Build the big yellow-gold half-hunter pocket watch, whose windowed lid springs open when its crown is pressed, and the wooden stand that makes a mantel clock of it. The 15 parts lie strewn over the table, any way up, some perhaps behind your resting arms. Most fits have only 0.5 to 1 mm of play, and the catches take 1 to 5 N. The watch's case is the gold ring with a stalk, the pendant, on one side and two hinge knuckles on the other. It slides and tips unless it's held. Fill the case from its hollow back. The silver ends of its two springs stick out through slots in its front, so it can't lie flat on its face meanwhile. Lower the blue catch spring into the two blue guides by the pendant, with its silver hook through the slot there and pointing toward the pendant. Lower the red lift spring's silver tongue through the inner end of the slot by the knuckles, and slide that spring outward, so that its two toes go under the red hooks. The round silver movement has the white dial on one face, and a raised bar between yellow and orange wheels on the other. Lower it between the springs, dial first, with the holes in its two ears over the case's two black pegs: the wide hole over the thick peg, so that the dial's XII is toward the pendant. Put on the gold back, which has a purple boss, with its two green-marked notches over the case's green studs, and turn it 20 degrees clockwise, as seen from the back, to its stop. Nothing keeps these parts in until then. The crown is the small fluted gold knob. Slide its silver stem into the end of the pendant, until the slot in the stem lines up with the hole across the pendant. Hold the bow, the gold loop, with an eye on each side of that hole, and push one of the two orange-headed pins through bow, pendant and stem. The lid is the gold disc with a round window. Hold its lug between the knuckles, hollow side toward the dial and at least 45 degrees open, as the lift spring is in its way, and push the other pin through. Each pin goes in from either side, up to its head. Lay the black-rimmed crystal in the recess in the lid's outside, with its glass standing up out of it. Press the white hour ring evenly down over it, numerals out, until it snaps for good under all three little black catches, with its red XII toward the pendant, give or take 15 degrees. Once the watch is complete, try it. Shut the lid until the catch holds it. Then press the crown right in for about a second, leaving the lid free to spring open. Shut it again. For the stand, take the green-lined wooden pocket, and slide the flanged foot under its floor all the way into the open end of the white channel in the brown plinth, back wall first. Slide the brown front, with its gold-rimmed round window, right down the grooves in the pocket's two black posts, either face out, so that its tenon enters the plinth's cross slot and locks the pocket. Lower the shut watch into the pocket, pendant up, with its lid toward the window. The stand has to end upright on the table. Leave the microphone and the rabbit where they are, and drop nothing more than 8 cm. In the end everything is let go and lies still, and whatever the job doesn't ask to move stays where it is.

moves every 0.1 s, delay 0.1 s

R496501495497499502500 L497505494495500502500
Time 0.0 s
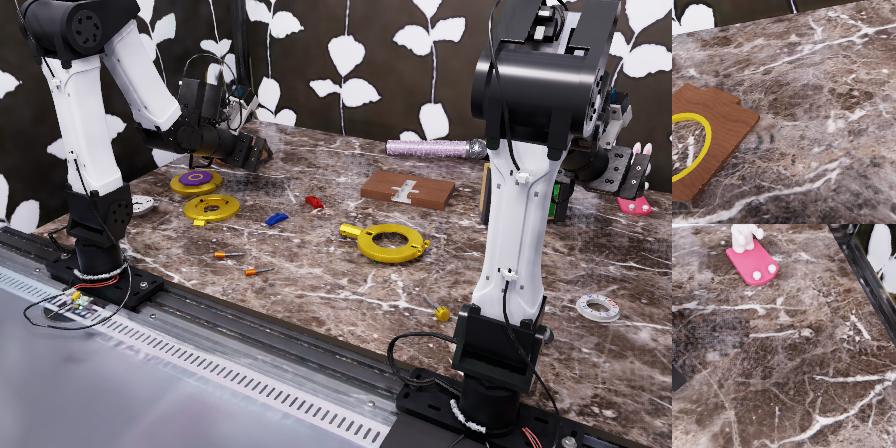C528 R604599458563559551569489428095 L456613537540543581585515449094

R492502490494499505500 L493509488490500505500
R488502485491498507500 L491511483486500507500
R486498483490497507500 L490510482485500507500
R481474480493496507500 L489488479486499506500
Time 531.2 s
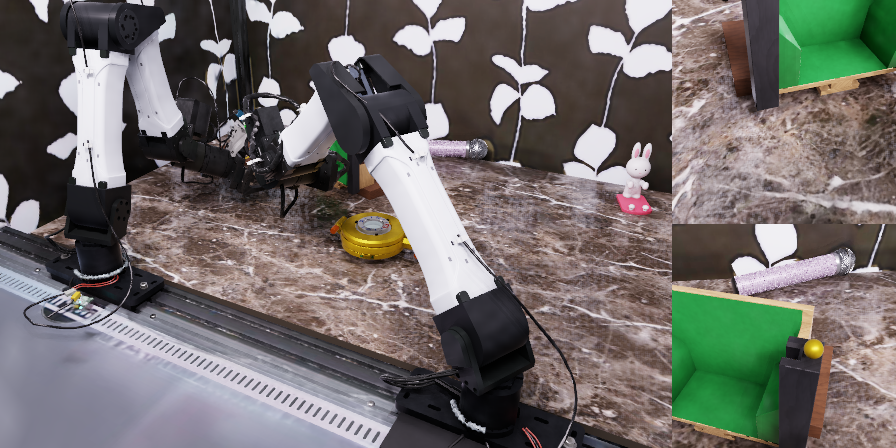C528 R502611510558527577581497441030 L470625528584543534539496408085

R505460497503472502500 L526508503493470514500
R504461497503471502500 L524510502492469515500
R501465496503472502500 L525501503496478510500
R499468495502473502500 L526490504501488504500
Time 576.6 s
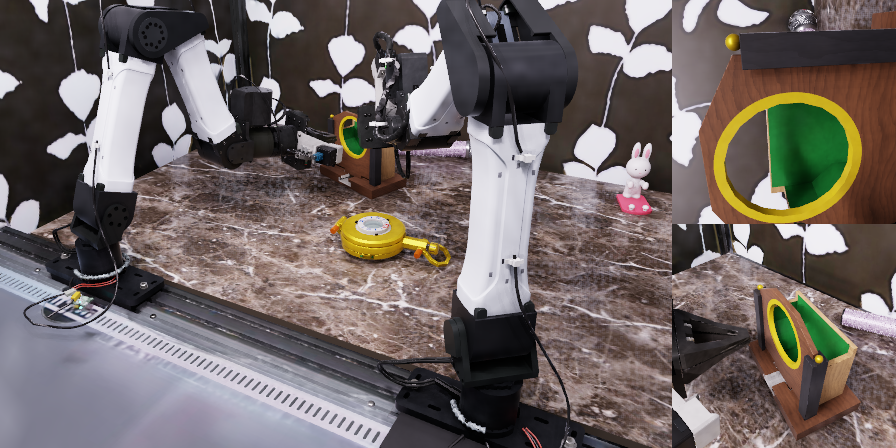C528 R517586496482531593598499519030 L499606532581517556486598490000

L506528509496493505500
L507525508496495504500
L508522506496496503500
L509522505496497503500
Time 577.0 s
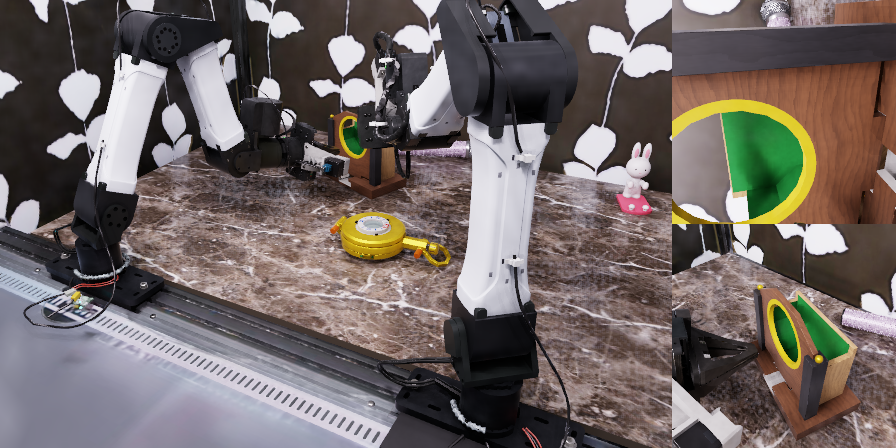C528 R517586496482531593598499519030 L501613534577522560482598487000

L507520503496498503500
L507518504497498502500
L508517506497498502500
L510517507497499502500
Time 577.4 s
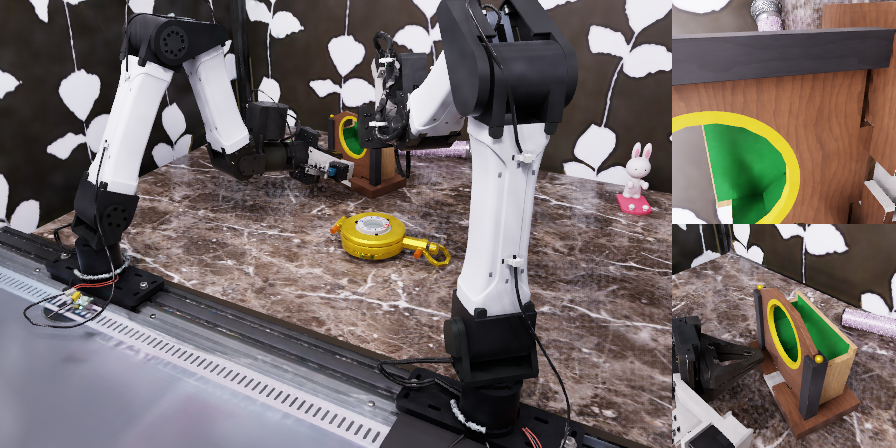C528 R517586496482531593598499519030 L502615535576524560481597486000

L510516507497499502500
L509515505497499502500
L507515503497499502500
L505516501497499502500
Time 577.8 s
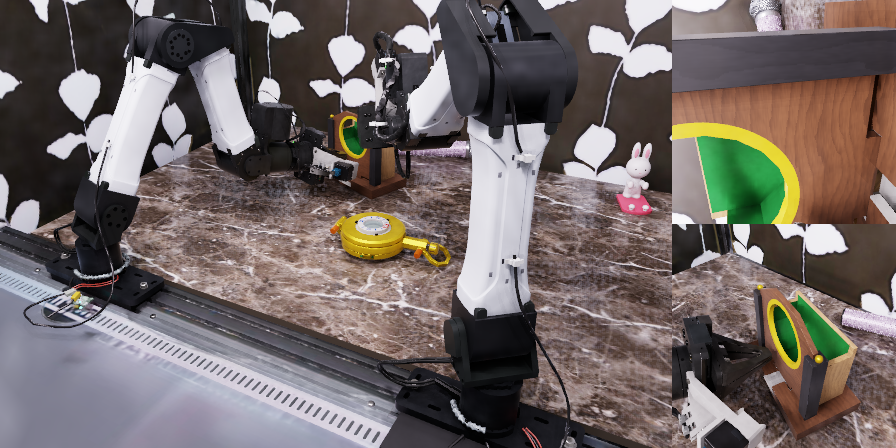C528 R517586496482531593598499519030 L504616536576523560482597486000

L503515501497499502500
L503514501497499502500
L503513502497499502500
L503513501497499502500
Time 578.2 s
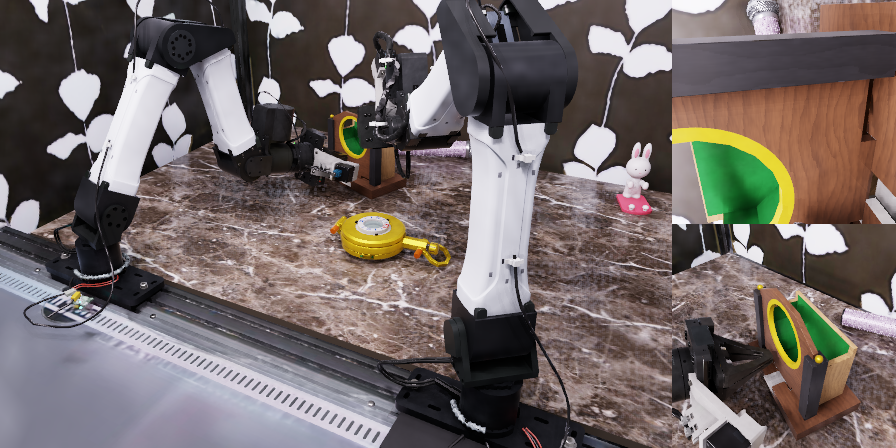C528 R517586496482531593598499519030 L505617536576524560481597485000

L503511501
L501508500
L501503501
hold
